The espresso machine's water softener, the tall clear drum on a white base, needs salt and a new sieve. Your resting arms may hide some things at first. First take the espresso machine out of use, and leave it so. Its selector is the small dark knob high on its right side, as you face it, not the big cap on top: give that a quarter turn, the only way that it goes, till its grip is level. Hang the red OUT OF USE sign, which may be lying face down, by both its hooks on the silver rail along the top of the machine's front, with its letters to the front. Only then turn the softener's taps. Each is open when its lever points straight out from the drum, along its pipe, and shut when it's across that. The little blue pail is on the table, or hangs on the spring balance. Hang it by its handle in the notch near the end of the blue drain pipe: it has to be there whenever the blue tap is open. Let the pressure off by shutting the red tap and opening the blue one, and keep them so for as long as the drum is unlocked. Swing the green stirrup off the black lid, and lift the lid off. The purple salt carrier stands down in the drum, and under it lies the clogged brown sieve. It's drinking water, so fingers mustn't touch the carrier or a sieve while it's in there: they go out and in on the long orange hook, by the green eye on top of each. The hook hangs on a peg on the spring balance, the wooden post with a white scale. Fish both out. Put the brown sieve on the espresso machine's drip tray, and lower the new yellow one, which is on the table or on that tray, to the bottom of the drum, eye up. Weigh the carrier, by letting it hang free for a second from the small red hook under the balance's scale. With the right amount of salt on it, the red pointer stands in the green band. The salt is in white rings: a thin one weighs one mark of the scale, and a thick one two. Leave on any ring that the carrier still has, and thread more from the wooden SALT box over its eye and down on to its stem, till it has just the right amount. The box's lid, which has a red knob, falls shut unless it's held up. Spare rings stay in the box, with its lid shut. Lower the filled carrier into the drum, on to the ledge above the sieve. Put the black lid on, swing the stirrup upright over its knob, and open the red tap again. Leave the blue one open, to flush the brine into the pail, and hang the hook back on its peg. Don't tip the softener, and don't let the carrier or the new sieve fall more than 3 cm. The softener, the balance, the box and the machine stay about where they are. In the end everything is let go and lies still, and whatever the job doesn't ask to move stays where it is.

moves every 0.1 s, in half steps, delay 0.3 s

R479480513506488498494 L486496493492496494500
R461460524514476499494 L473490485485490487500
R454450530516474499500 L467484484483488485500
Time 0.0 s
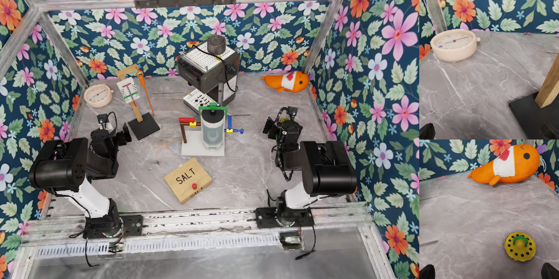C558 R566695398513535593598511482091 L392696393479529593598504521091

R438438539522464499492 L459484480477484481500
R424428546524456497492 L454500470465482474500
R415422550528450497488 L446512457457480472500
R411422547528448497492 L448516451454478470500
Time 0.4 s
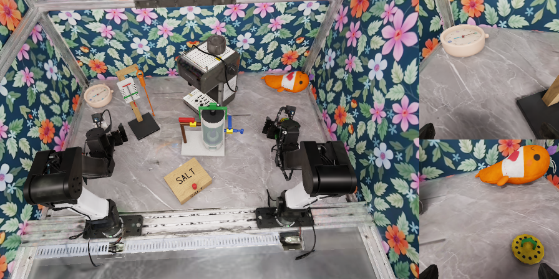C558 R563693399507534594599511489083 L388694391475534591597501526091

R430436534524460497500 L468522460461486476500
R428434532524460497492 L472524458461486474500
R424430534524456497492 L466520454459484474500
R436438531522464499500 L470504464471486478500
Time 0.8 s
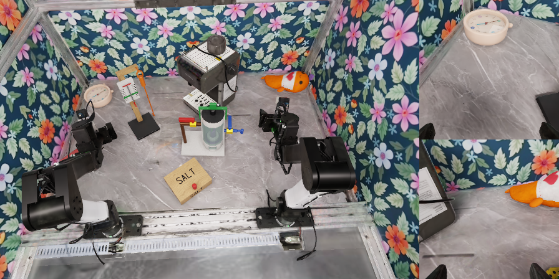C558 R553686406487526596599512510070 L379691386470550581593496537091

R432434531524460499492 L468500464471486478500
R424436528524456499492 L468512456465484474500
R437444525522464497500 L472510464471486478500
R431436524524460497492 L470508464467486478500
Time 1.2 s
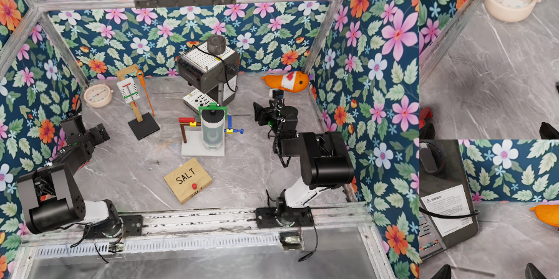C558 R545679410471519594596510528060 L373694381470567568589494546091

R427434524526458497492 L468508456463484474500
R439442523522464499500 L474504465469486478500
R433440523524462499492 L470500460467486478500
R429438522524458499492 L470504452463486476500
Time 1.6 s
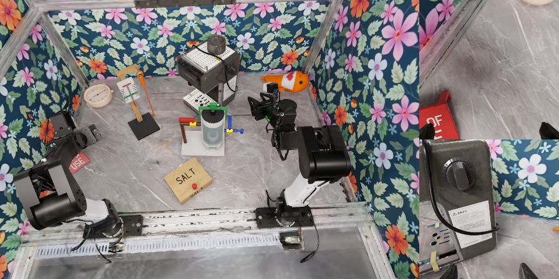C558 R536674415455512589589508544049 L367695376472578555584492554091

R439446519520464499500 L474504459469488480500
R458454530516470499500 L468500454467486482500
R476466535512476499500 L473502449465488484500
R484474541508482498500 L468500454467488486500
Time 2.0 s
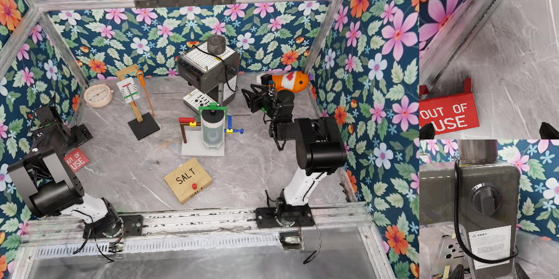C558 R528667420440505580580505559040 L360694371475588540578493563091

R492486532504488498500 L474512461471490486500
R503492524502494498500 L484522467475492487500
R509496522 L485526473479492487500
R509498522 L487522479483492489500
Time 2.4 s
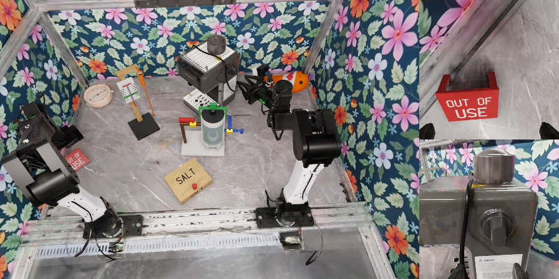C558 R523662425432500573573501568040 L355694367480594527572496569091

R507498516 L489510485488494493500
R503496512 L490506491492496498500
R503494510 L492508494
R503494510 L492512496
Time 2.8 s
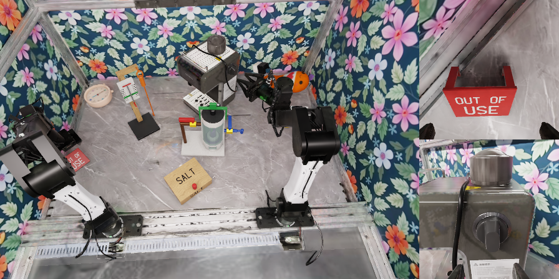C558 R524662427431500572572501569040 L353699363485597517570498572091

R503494510 L492516498
R504496508 L490516497
R504496506 L492514496
R502498504 L494510494
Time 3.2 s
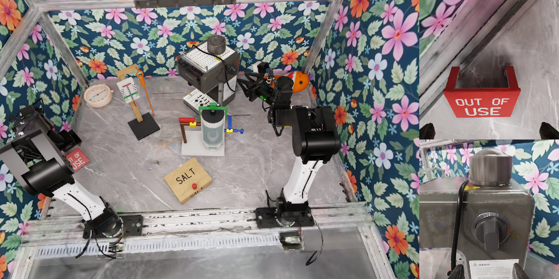C558 R524662428430500572572501570040 L353700363486598516569498572091

L496510492
L499510490
L499510490
L499508490
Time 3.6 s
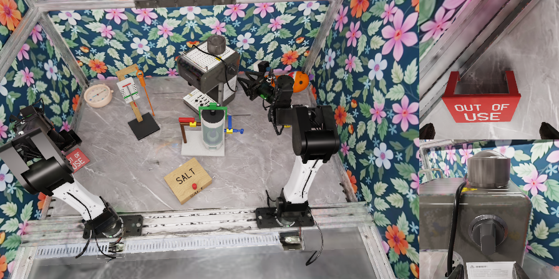C558 R524661429430500572572500570040 L352701364485598516569498572091

L498506492
L500502494
L502502496
L502500498
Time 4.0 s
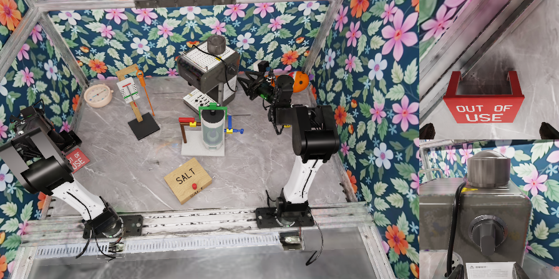C558 R524661429430500571571500570040 L351702364485598515569499572091

hold
hold
hold
hold
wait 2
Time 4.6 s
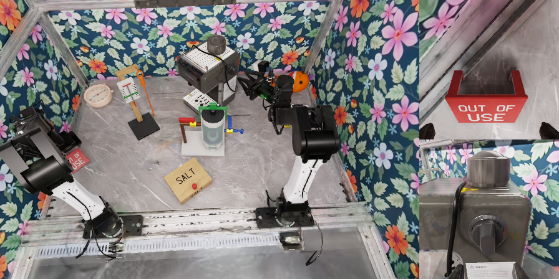C558 R524661429430500571571500570040 L351702363485598514569500573091

hold
R483502511 L498498502
R467504524498502502500 L496498504502498502500
R460504532 L494512506
R456504530 L492528506
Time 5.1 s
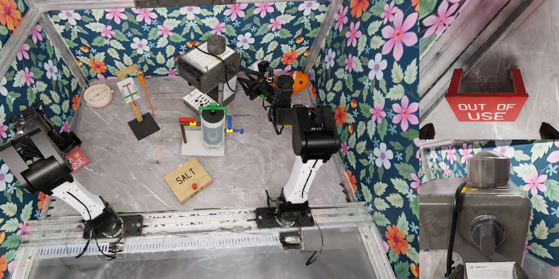C558 R524661429430500571571500570040 L352702363486598514569500573091

R465500524 L492544508
R473500523 L492552506502500500500
R485498513500502500500 L490546507
R496498506 L487538511
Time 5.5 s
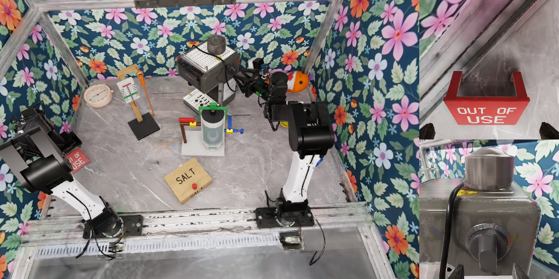C558 R520662433429500571571501571040 L351704363486598513568500573091

L489522513506502504500
L493510512
R496498500500500500481 L496502508
R494498500502500500481 L498502506
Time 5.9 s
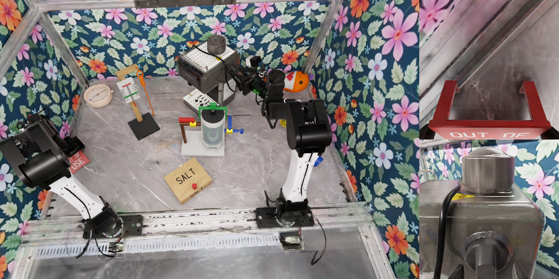C558 R518662435430500571571501570040 L351712363487598512568500573091

R496498500502500500490 L498502504
hold
hold
hold
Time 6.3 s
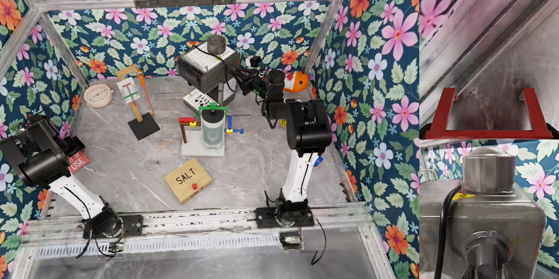C558 R518662435429500571571501571021 L350712364486598513568500573091

hold
hold
hold
hold
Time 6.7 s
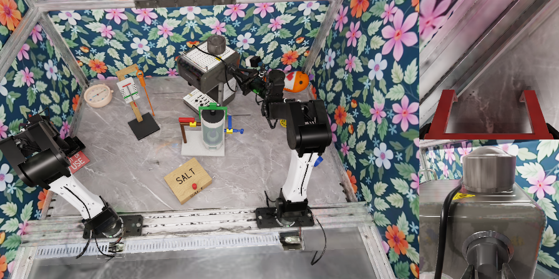C558 R518662435429500571571501571021 L350713364485598514568500573091

R500498502475500527500 L502498500500500498479
R500498500447498553500 L502498500500500498479
R502498500426498574500 L502498500500500500487
R502498500413498588500 L500498498500500500487
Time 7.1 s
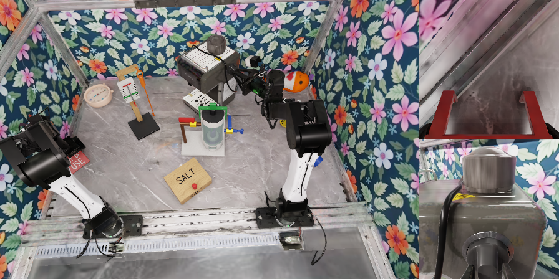C558 R518662435430500571571502570021 L350713364485598514568500573087

R504498502407498593494 L500498498498500500487
R504498502405498597494
R502498500403498597493 L500486506502500500490
R502498500403498599490 L499474512504502500490
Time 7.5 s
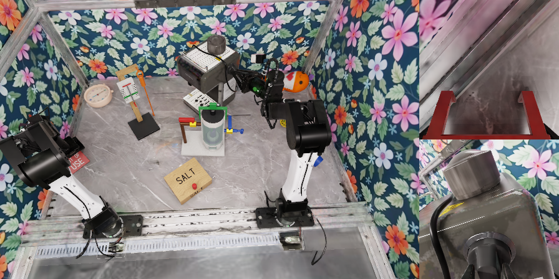C558 R517662435430500571564544563021 L350713364485598514568500573084

R502498500403496599490 L503446512
R502498500403496599490 L503418512506504502490
R502498500428498572490 L527406511508510500490
R502496500456498546490 L552408507510516499490
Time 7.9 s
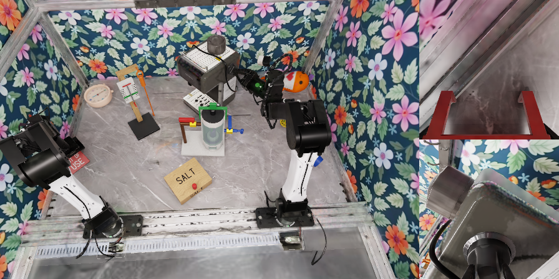C558 R518662435430500571532589531020 L350712364486598513568500573084

R502496500477500525490 L574422498510520497490
R502496500487500513490 L588438501510526495490
R502496500494500508490 L594450501512528495490
R502496500496500504490 L598460501512528495490
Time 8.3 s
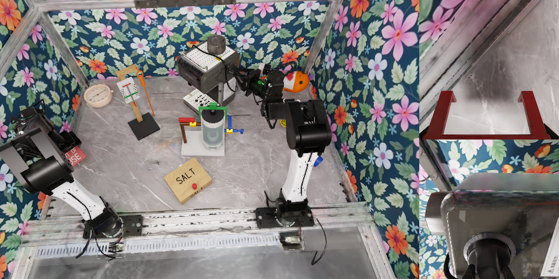C558 R518662435430500571501600500020 L353701364486597517571498571084

R502496500 L572474502510520497490
R502496500 L570470504512520497490
R502496500 L572468506514518497490
R502496500 L586462504516522497490
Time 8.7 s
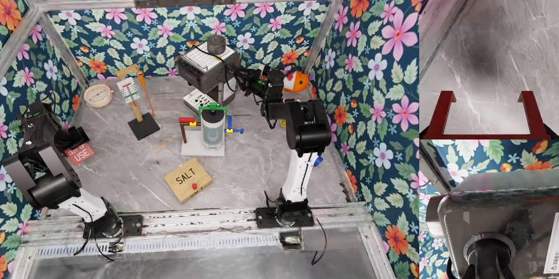C558 R518662435430500571496600496020 L366693365490596525580493560084

R502496500 L570468506514516497490
L568466506514516497490
R502496500 L572468504514518495490
R502496500 L586464504514522495490
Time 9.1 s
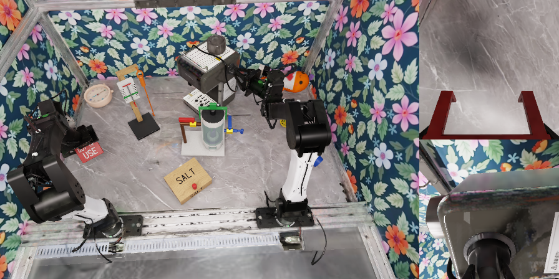C558 R518662435430500571496600495020 L375689365493595531585490552084

R502496500 L568470504512516495490
L566468503514516497490
R502496500 L570468502514516497490
L582462502516520499490
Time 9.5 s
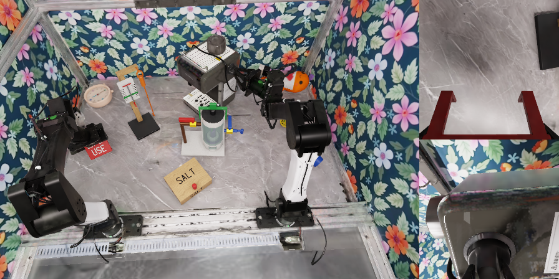C558 R518662435430500571496600495020 L388683366498592539591486539084

L582448510520520499490
L571444518522516501490
L565436523526514501490
R502496500 L549438527526510501490
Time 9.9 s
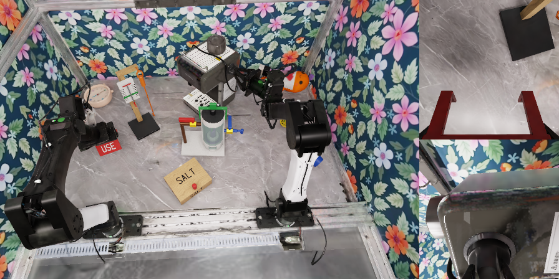C558 R518662435430500571496600495020 L399678366503589545595483526084

L552434533526512499490
L560432541528516499490
R502496500 L576430546528520499490
R502496500 L558442543524514499490
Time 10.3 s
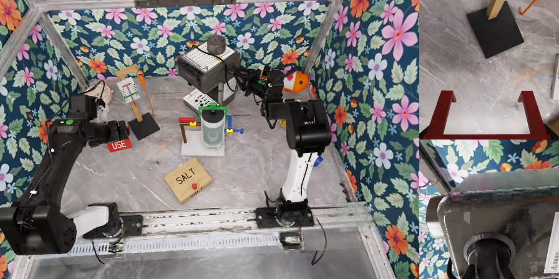C558 R518662435430500571496600495020 L410673367509586550597482514084

L556442547524514497490
L557440551524518495490
L569430558528524495490
L559434551526520495490
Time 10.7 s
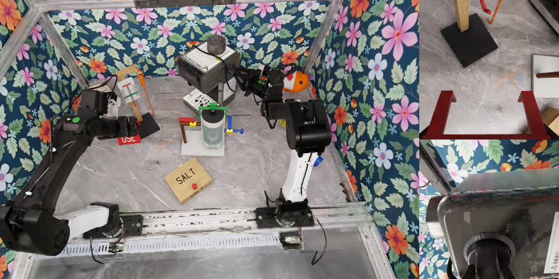C558 R518662435430500571496600495020 L421668370515583554598482500084

R502496500 L557432557528522495490
R502496500 L559430565530526496490
R502496500 L566424574532532496490
R502496500 L572418578534536496490
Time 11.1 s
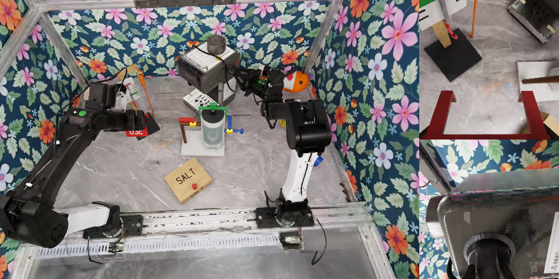C558 R518662435430500571496600495020 L428663375520579557598482490084

R502496500 L574416578536536496490
L574414578536538496490
L574416576536538496490
R502496500 L576416574536538496490
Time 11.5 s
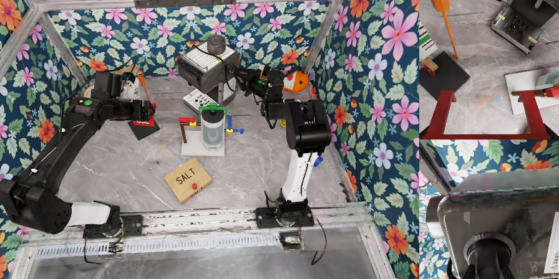C558 R518662435430500571496600495020 L435657384528575560596483476084

L576416572534538496490
L578416570534538496490
L578416570534538496490
R502496500 L575422564532538496490
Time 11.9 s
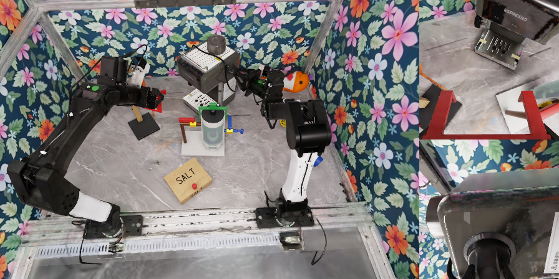C558 R518662435430500571496600495020 L444650395538568562591486460084

L577424562530538496490
L577426560530540496490
L573434552526538495490
L562458545520530497490
